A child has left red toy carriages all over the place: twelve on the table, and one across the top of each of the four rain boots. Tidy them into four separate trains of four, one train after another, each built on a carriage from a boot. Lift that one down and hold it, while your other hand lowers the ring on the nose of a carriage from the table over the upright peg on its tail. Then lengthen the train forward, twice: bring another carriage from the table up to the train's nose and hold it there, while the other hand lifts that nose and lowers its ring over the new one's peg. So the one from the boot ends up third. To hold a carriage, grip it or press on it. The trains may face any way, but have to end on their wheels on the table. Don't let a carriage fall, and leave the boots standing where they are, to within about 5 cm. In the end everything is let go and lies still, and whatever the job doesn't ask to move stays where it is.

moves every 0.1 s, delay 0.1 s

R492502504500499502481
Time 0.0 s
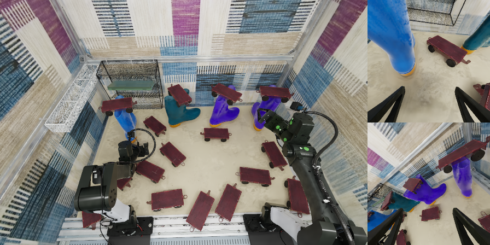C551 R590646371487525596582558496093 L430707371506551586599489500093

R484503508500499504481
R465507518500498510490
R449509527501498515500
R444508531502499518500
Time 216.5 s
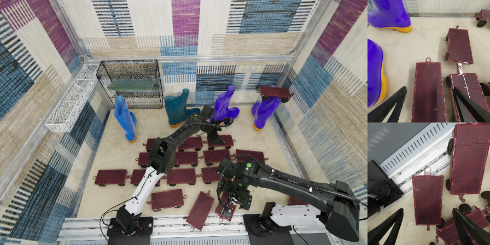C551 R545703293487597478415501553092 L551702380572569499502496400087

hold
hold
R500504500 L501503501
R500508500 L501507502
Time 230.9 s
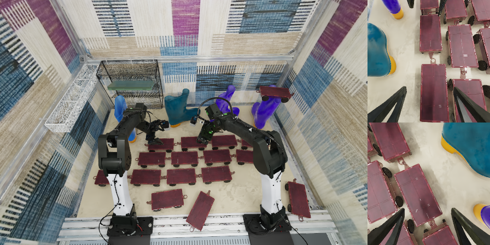C551 R519704382452585521539500592087 L467698377559581503501504400087

R469498482498466507500 L498511493494500502500
R479498483498476506500 L499507495496500502500
R488498484497485505500 L499502498
R491498488497491505500
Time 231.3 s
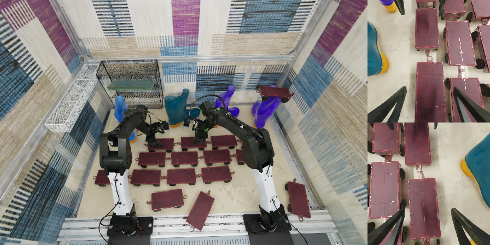C551 R508703380444583502503500600087 L466701376557582498500498400087

R490498492497494506500
R490498494498495506500
R490498495498496505500
R490498495498496505500
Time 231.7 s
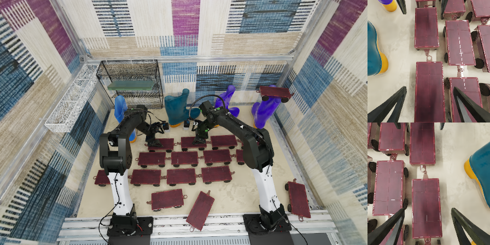C551 R508703379444583500500500600087 L466701375557582498500498400087

R492499496498497504500
R494499497499498503500
R496499499
R498498500
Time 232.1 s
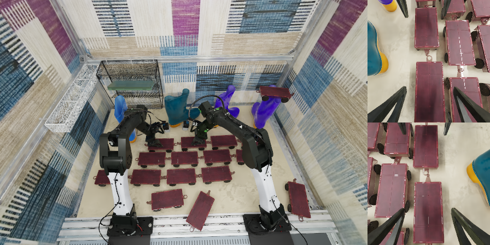C551 R506703378441581496497502600087 L466701375557582498500498400087

hold
hold
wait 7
R500503502 L500504500
R500507501 L500507500
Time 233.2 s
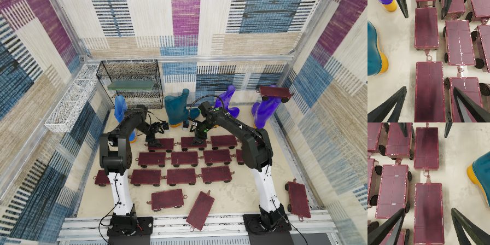C551 R506703378440580496497502600087 L466701375557582498500498400087

R500514501 L500513499
R501520500 L500519498499499500500
R502527498 L500524496
R502530497 L500525496
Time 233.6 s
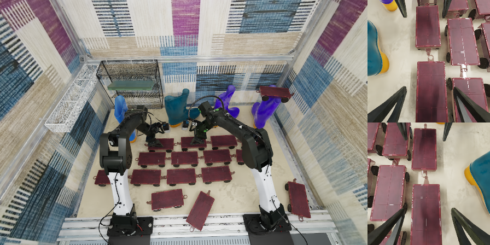C551 R505704379439579498497500600087 L466703376557582500500499400087

R502531497 L500525497
R502532497 L500525498
R502529497 L500525498
R502527498 L500524498
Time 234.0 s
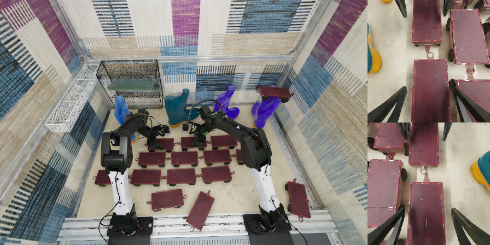C551 R505711379440580498497500600087 L466710376557582499501499400087

R502521498 L500519497
R503517497 L500514497
R503513496 L500509496
R504512495 L500507496
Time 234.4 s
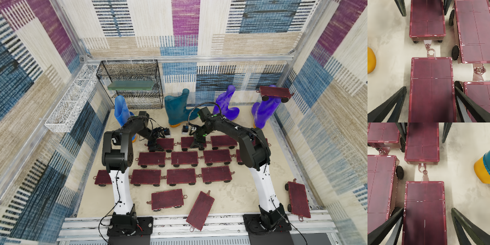C551 R505714379439579498497500600087 L466714376557582500501499400087

R504511495497500499500 L500507494
R504511495497500499500 L500507494
R503509496497500499480 L500507494
R502507497498500499480 L500505495
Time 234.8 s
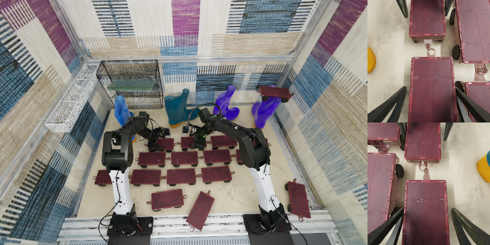C551 R505716379440580497497501600082 L466715376557582500501499400087

R502504498499500499490 L500502497
R502503498499500499493
R502503498499500499493
R502503498499500499493
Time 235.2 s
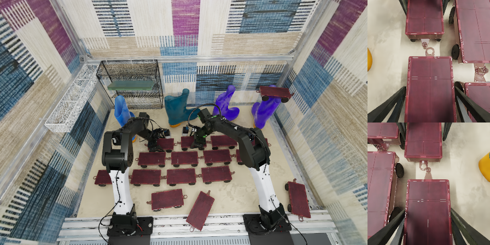C551 R505716379440580497497501600075 L466716376557582499501498400087

R502503498 L500500499500500500481
R502503499 L500500499500500500481
R502503498 L500499500500500500490
R502503499 L500499500500500500494
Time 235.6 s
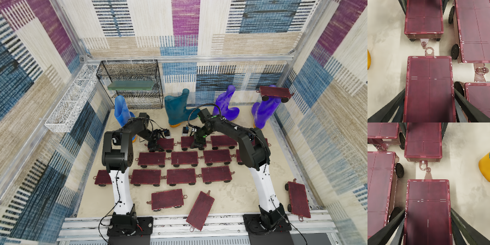C551 R505716379440580497497501600075 L466716375557582499501498400075

R502503498 L500499500500500500494
R502503499 L500499500500500500494
R501503498 L500499500500500500504
R501503498
R501503498
R502503499
R502503499
R501503498
R501503498
R501503499
R502503499 L500497500
R502503499 L500495500
R501503499 L500488500
R501503498 L500482500
R501503498 L500478500
R502503499 L500475503
R502503499 L500477504503500500500
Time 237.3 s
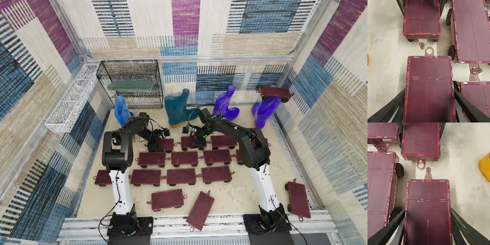C551 R505716379440580497497501600075 L466715374557582496501495400075

R502503499 L500479505504500500500
R501503498 L500481505504500500500
R501503498 L500481506505500500500
R501502499 L500481507505500500500
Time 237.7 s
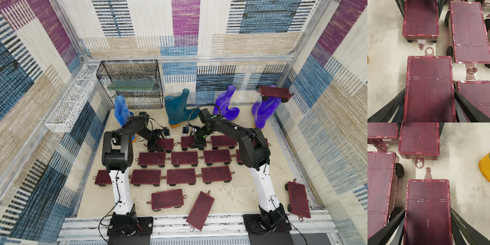C551 R505716379440580497497501600075 L466714374557582495501493400075

R501503499 L500482507505500500500
R502503499 L503483508505498499500
R502503499 L505488507504497499500
R501503499 L507496506502496499500
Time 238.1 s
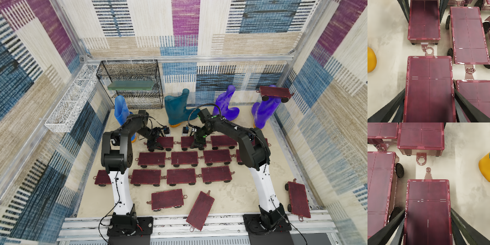C551 R505716379440580497497501600075 L466710375557582498502496400075

R501502498 L509503507501496500500
R501503499 L509506505501497500500
R502503499 L507507503
R502503499 L504507502
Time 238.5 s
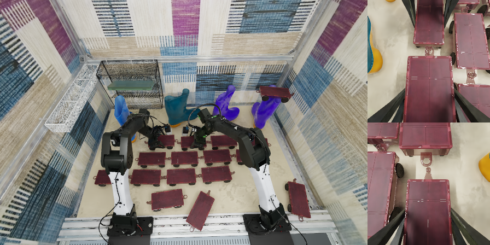C551 R505716379440580497497501600075 L467709377557582501506497400075

R502502499 L502507500
R501503499 L502507500
R501503498 L502507499
R501503499 L502507499
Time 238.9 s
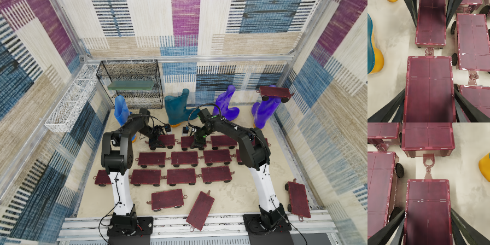C551 R505716379440580497497501600075 L468709377557582502507498400075

R502502499 L502506499
R502503499 L501503499
R501503499 L501502500
R501503498
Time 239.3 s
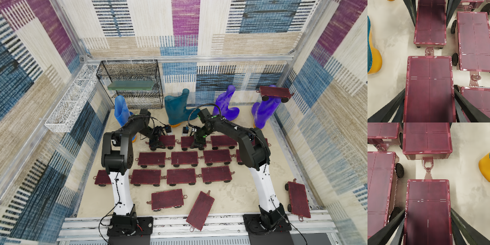C551 R505716379440580497497501600075 L468710377557582502507498400075

R501503499
R502503499
R502503499
R501502499 L500502500
R501502498 L500502500
R501503499 L500504500
R502503499 L500505501
R502502499 L500507501
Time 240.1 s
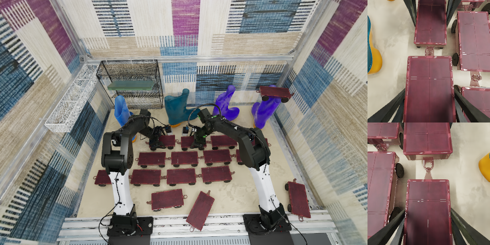C551 R505716379440580497497501600075 L468710377557582502507498400075

R502503499 L500508500
R501503499 L500509499498500500500
R501502499 L500510499
R501502499 L500511499497500500500
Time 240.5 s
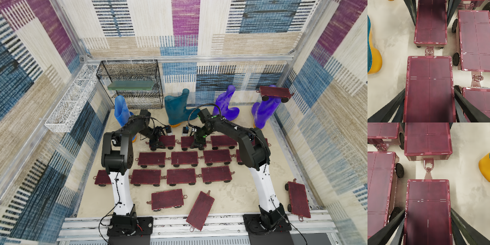C551 R505716379440580497497501600075 L468711377557582503507499400075

R501502499 L500512499496500500500
R502503499 L500514499496500500500
R502503499 L500515498496500500500
R502503499 L500516498495500500500
R501502498 L500516498495500500500
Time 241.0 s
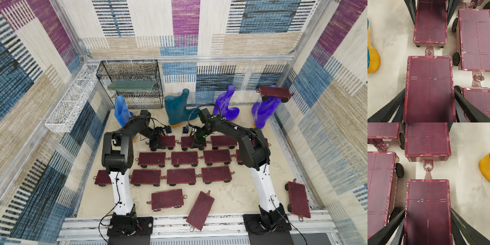C551 R505716379440580497497501600075 L468712377557582502507498400075

R501503498 L500516498495500500500
R501503498 L500514498496500500500
R502503499 L500511499497500500500
R502503499 L500511499497500500500
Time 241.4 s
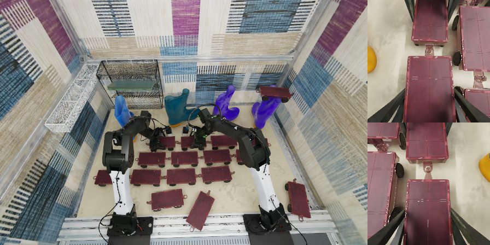C551 R505716379440580497497501600075 L468713377557582501507496400075

R502503499 L500511499497500500500
R501503499 L500511499497500500500
R501503499 L500509499
R501502499 L500505499
R502503499 L499502499
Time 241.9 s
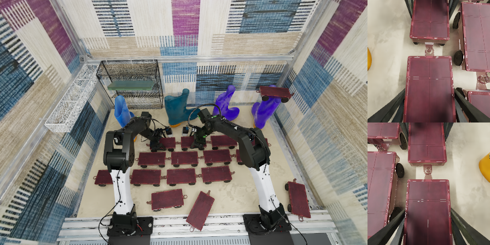C551 R505716378440580497496501600075 L468716376557582499507494400075

R502503499 L499502499
R502502499 L499502499
R501503499 L499502499
R501502499 L499502499
R501503499
R502502499 L499502499
R502502499 L499502499
R502503499
R501502499
R501503499
R501503499
R502502499
R502503499
R502503499
R501503499 L500500500
R501502499
R501503499
R502502499
R502503499
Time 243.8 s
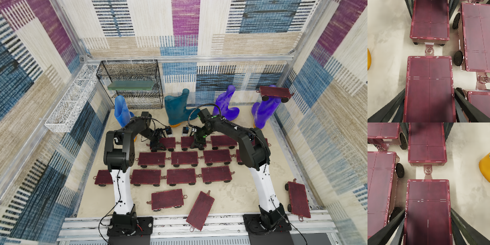C551 R505716378440580497496501600075 L468715377557582499507494400075

R502503499499501499519 L499500500501500500514
R501502499499501499519 L499500500501500500512
R500500500500500500513 L500499500501500500508
R497489506503500502500 L501495501
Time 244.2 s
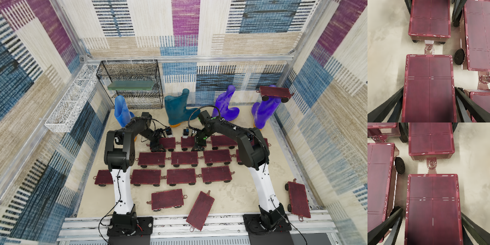C551 R507721376442581493497506600092 L468717376556583498507493401087

R495482508505500504500 L502494501
R494482508505500504500 L501494501
R494479508505500504500 L501491502
R494476508506500504500 L501487503503500499500
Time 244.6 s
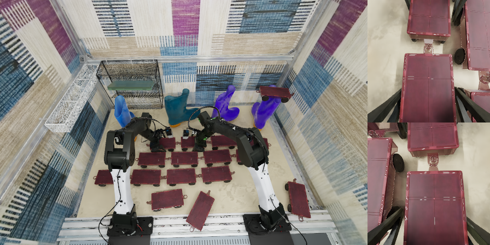C551 R507722376443582493497506600092 L468718376556583497507492401087

R494466508506500505500 L502476504504500499500
R495455508506500505500 L502465504505500499500
R498430508508503506500 L503438503508499498500
R501409506508505507500 L505413503512498498500
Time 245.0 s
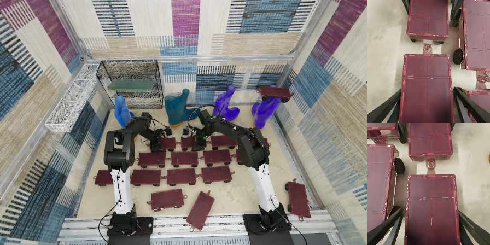C551 R506717377442581495497504600092 L468715375556583497507492401087

R513407505504516509500 L516402494512492497500
R523415506499527511500 L526403483509487497500
R537440507491540513482 L539422471502480496506
R545462511486548515482 L544443464495475495506
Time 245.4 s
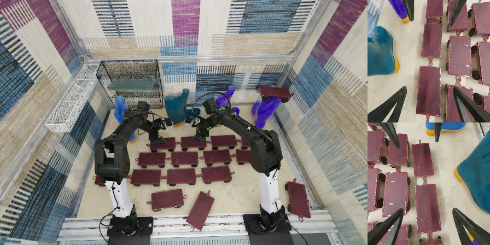C551 R509691379435576509511498599088 L473688374557581512513505401088

R545473516485552518490 L544458466491470496500
R542472522488555520500 L543460474491467496500
R541466525492556522500 L543458481493465498500
R541461527496557523500 L543457483494463498500
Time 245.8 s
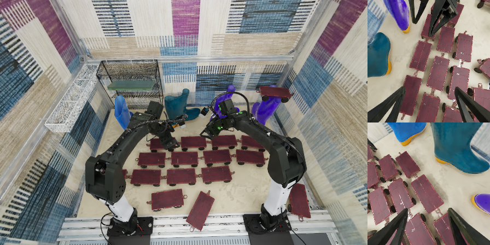C551 R525686379436572528556518581075 L488675359555582516533496406092

R543461529500557524500 L542448484497462498500
R545464531502558524500 L540436484500461497500
R547467531504559523500 L536427482502461497500
R550468532506560523500 L533427481502461496500
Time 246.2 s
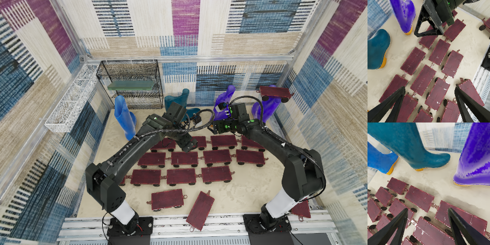C551 R538680382448564557585534540075 L505661349548583526557492418092

R553468531509561521500 L527441483500463498500
R555468530512561520500 L521459486497465500500
R557462527516561518500 L510478491496470502500
R558457523519562516500 L501486494498475503500
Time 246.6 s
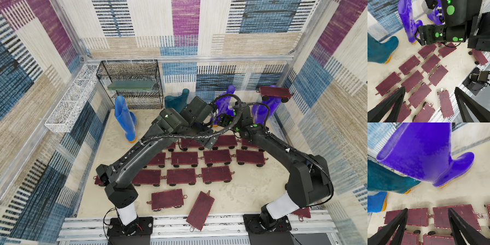C551 R552677389479557579588546490075 L520640341544580540576490436092

R558452519522562513500 L492493498499482503500
R559447518525562511500 L491494501501487502500
R561448518526562508500 L492496503501491502500
R563457513524563505500 L496495504502494500500
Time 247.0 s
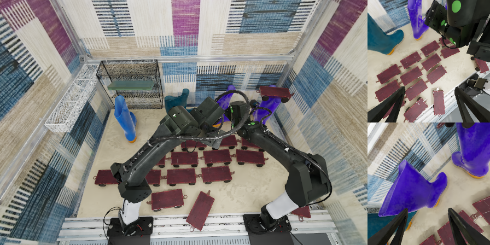C551 R566665395521543588567559455075 L520638339536583543585491448092

R560466506521560502500 L500495504503496499500
R557468501520558499500 L500497504503497500500
R548475495516547496500 L501496504503497499500
R538480490513538494500 L501495503503498499500
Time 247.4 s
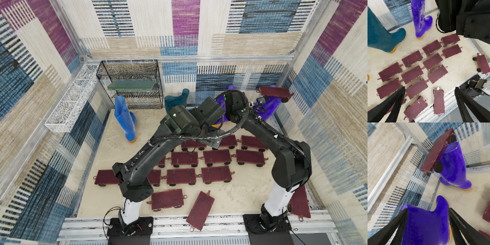C551 R579655401564529572535572440075 L519638339534583544586491450092

R530490486507526494500 L501495503502498499500
R521493488505517495500 L502496503
R514496491503511496500 L502497502
R510496494502508496500
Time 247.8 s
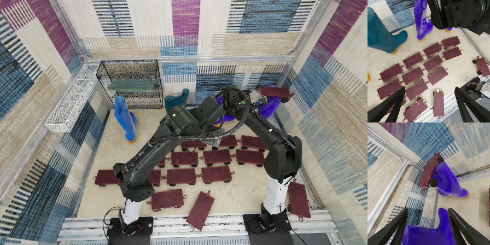C551 R585652400578523558524575438075 L519636340534582547587492452092

R509496497502506496500 L501502500
R508497498502505497500 L500502499
R506498499501504497500
R504500500501503498500
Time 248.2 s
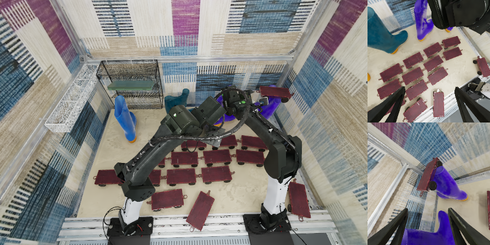C551 R587651398581521555523575438075 L519637340533582547587492452092

hold
hold
R500497500
R499497500
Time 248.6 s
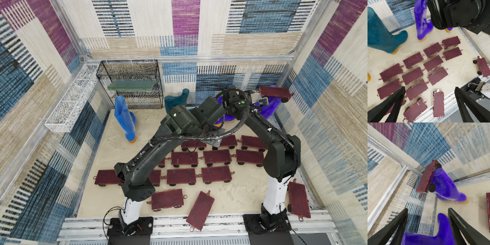C551 R587652398583519553523575437075 L519637340533582547587492452092

R499498500
hold
L500498499
L500498499
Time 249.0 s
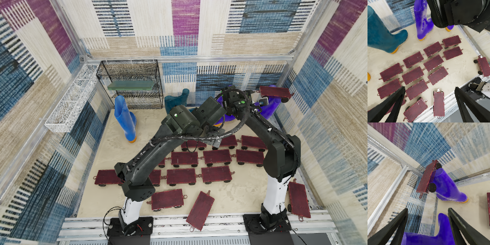C551 R587651398583519553522575438075 L519638340533583546587492452092

L500498499
L499498500
L499498500
L499498500
L499497500
L499497500
L500498500
L500498500
L499498500
L500498500
L500498500
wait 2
R502501502504500502500
R504503504508501503500
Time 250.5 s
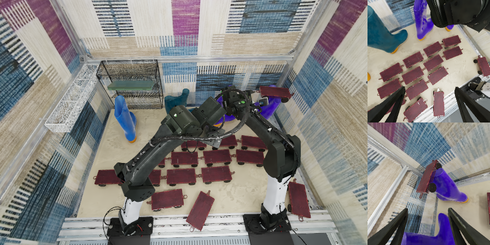C551 R587651399583519553522576439075 L519637339533582546587492452092

R510508508518502507500
R517511510527503510500
R523508513536504512500
R523502516542504514500
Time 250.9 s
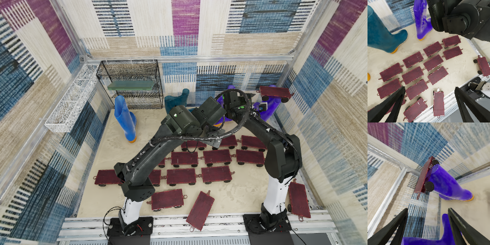C551 R590658401583515553517584449075 L519637339533583546587492452092

R520496517544503513500
R517495516543502512500
R515498515533501508500
R514504515523500505500
